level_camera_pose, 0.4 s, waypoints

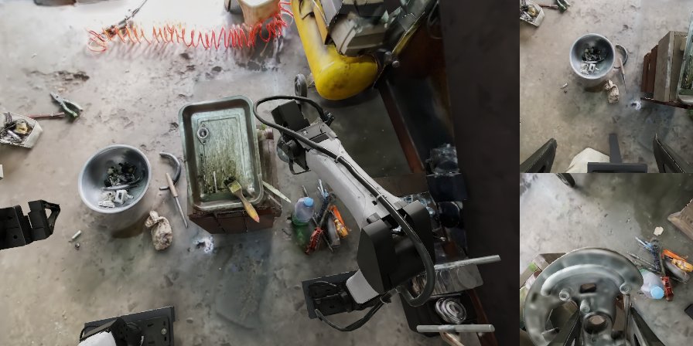R 112 727 313, 14 92 36, 75 14 -64, 42. L -427 514 92, -10 88 47, 98 1 18, 92. Camera 1156, 0 95 32, 100 0 0
R528682328514592536575514436042 L393628273490588547598501518092

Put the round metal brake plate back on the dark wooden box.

R553699324515595526566510426000 L393628273491588547598501518092
